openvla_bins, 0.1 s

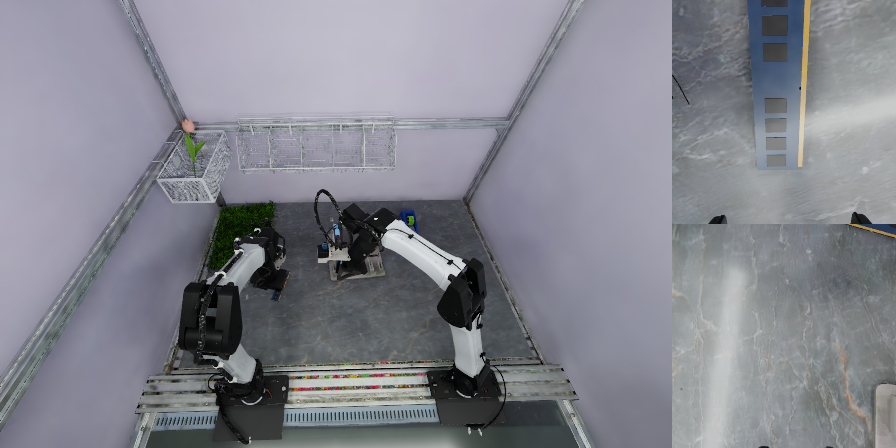R 13 155 797, -48 70 53, -15 -66 74, 25. L -211 218 880, 1 64 77, 98 17 -14, 53. Camera 889, 0 -63 -77

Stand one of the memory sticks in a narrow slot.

128 128 128 129 128 129 67 128 128 128 128 128 128 144
